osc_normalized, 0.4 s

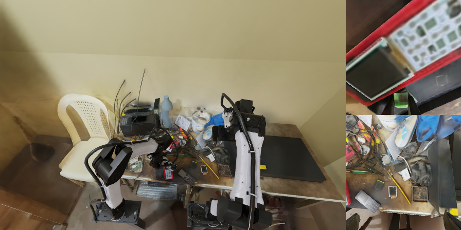R 271 -273 307, 44 2 -90, 1 -100 -2, 92. L 248 53 15, -3 1 -100, -93 36 3, 14. Camera -109 -62 845, 69 5 -72, 5 -100 -2

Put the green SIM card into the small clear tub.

[0.000, 0.000, 0.000, 0.000, 0.000, 0.000, -1.00, 0.059, -0.041, 0.234, -0.042, -0.051, 0.013, 0.77]
